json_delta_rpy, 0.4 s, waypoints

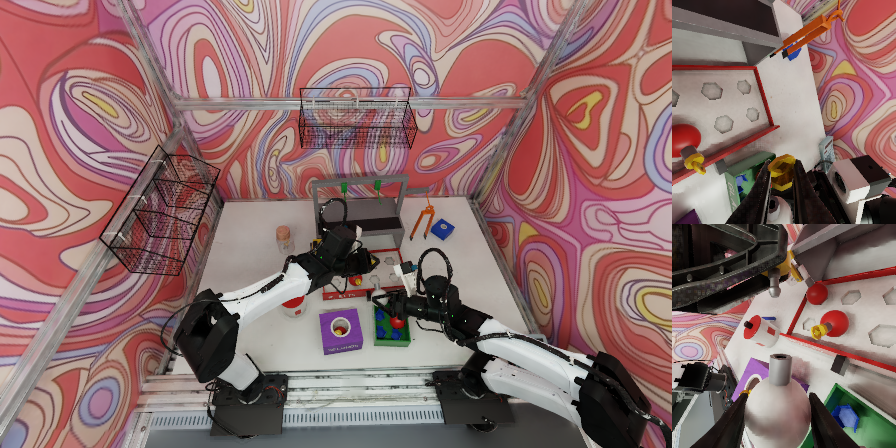R 201 -62 147, 43 81 -41, 47 -58 -66, 50. L 286 -43 204, 38 -73 -56, -23 -66 71, 20. Camera -140 69 891, 64 -1 -77, -2 -100 -1

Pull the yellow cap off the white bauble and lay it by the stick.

{"right": {"position": {"x": 4.4, "y": 0.5, "z": 6.7}, "rotation": {"roll": 1.0, "pitch": -1.5, "yaw": -0.5}, "grip": 0.50}, "left": {"position": {"x": -6.3, "y": -0.5, "z": -6.7}, "rotation": {"roll": 0.5, "pitch": 1.0, "yaw": -1.1}, "grip": 0.19}}
